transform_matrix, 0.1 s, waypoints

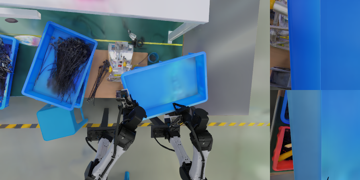R 250 -178 260, 46 29 -84, 81 24 53, 19. L 306 87 269, 61 -10 -78, 20 -94 27, 9. Camera 422 185 1099, -9 -15 -98, 1 -99 15
right matrix: -0.355 0.814 0.459 0.250 0.927 0.244 0.285 -0.178 0.120 0.527 -0.841 0.260; gripper: 0.019
left matrix: 0.765 0.198 0.613 0.306 0.320 -0.943 -0.095 0.087 0.559 0.269 -0.784 0.269; gripper: 0.009

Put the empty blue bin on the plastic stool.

right matrix: -0.324 0.833 0.449 0.252 0.943 0.245 0.225 -0.186 0.077 0.496 -0.865 0.255; gripper: 0.018
left matrix: 0.754 0.171 0.634 0.306 0.327 -0.935 -0.137 0.079 0.570 0.310 -0.761 0.276; gripper: 0.000
